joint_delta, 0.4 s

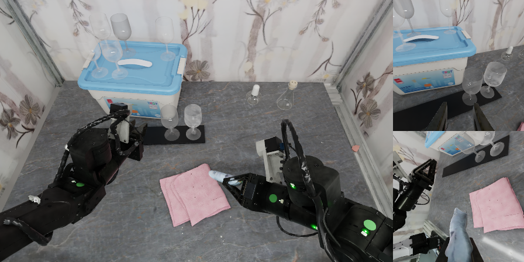R joints 43 51 40 -20 -10 54, 207 -71 217, 49 70 -51, 16 -65 -75, 21. L joints -23 76 32 29 -3 0, 383 165 189, 92 -30 -26, -31 -95 -2, 33. Camera -6 -2 712, 58 2 -81, 2 -100 -1

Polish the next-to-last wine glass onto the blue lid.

R500500500500500500479 L487721442787520496499
